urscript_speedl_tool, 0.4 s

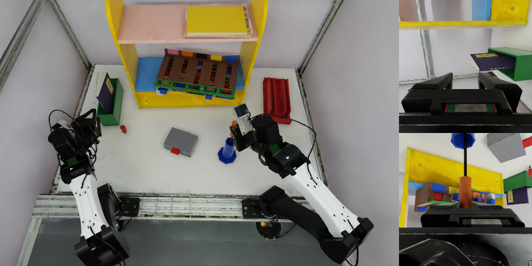R 134 718 425, -43 53 73, -86 0 -51, 18. L -368 719 473, 9 16 98, -2 99 -16, 40. Camera 969, 1 87 49, 100 -1 0

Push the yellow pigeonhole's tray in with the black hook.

speedl(in_tool([0.105, -0.003, 0.049, 0.00, -0.01, 0.00]), a=5) # right
rq_move(255) # right
speedl(in_tool([0.000, 0.000, 0.000, 0.00, 0.00, 0.00]), a=5) # left
rq_move(143) # left
